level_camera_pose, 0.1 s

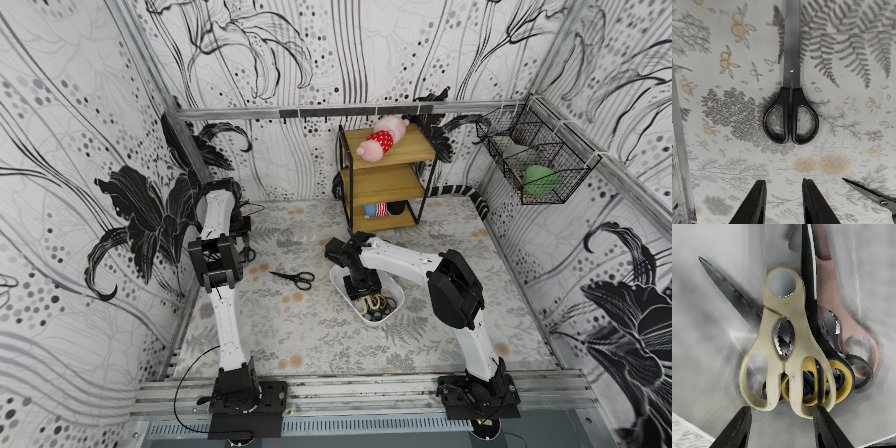R 70 796 379, 15 99 -4, 97 -13 21, 45. L -363 772 584, -10 100 -2, 97 10 23, 24. Camera 874, -2 76 65, 100 3 0
R517699345515599496597487521045 L409693396490600498597510523024

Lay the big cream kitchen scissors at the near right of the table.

R519704345519598492596483522045 L409693396490600498597510523023
